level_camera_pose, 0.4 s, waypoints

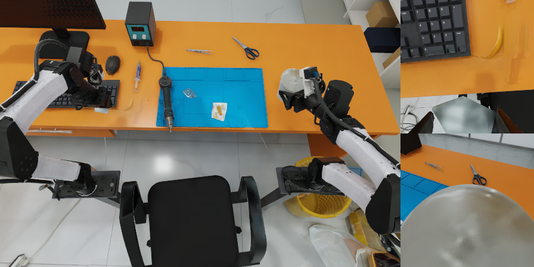R 334 690 494, -37 41 83, 91 -2 42, 81. L -351 727 446, 3 98 21, 100 -1 -8, 63. Camera 841, 1 91 42, 100 -1 0
R584673373463541583591498542081 L412682362503598521600499492063

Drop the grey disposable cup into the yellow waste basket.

R622676359506545589600500493081 L450682365503598519599500488023
